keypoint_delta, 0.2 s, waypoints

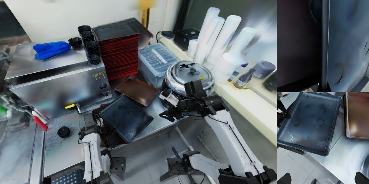R 147 536 339, -61 72 32, 47 1 88, 86. L -136 726 305, 45 77 46, 51 -64 57, 2. Camera 829, 1 76 65, 100 -2 0

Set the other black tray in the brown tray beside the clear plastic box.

R500500500498500496502500504 L519474535483493522490489527
